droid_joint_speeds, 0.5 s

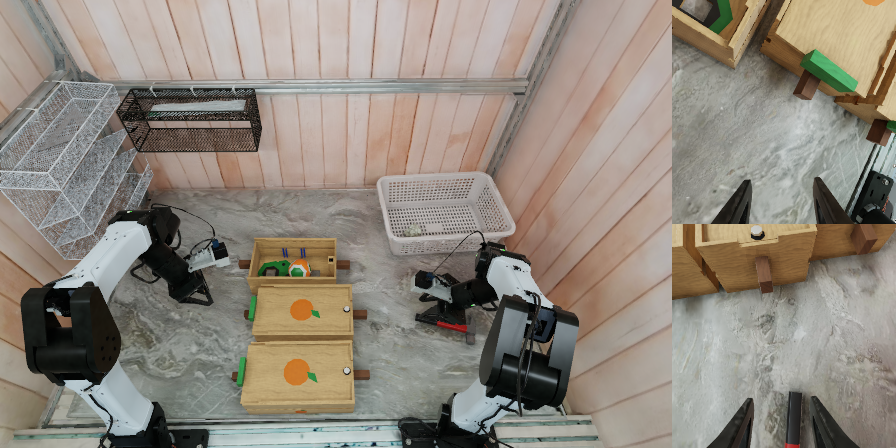R joints -19 92 59 -65 -40 -101, 263 -282 97, 12 65 -75, 98 -18 0, 42. L joints 1 101 83 -80 26 63, 290 234 125, -14 -44 -89, -84 -42 34, 41. Camera -119 -62 882, 63 -1 -77, -2 -100 0

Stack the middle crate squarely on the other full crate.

[0.65, 0.09, -0.21, 0.64, -0.07, 0.46, 0.55, -0.04, -0.06, -0.61, 0.77, 0.37, 0.52, 0.56]
